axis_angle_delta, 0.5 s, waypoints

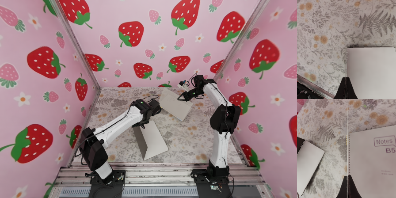R 477 -177 160, 13 69 -72, 68 -58 -44, 2. L 272 141 179, 30 31 -90, 34 -92 -21, 2. Camera -51 64 799, 64 0 -77, -1 -100 0

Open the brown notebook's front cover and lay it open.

right position: 0.0 0.0 0.0; gripper: 0.0
left position: -9.2 -9.5 -0.7; rotation: -0.89 -0.42 0.16 29.3; gripper: 0.0
